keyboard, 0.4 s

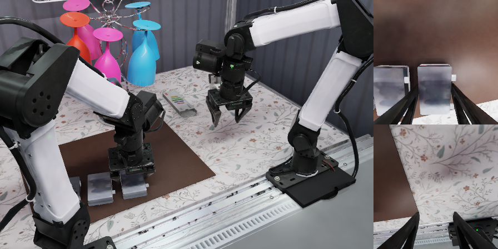R 106 522 842, -5 99 15, 95 0 32, 60. L -135 597 698, -7 95 30, 97 -1 25, 58. Camera 621, 0 54 84, 100 0 0

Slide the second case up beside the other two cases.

R> x1 L> a5 s4 e2 x3
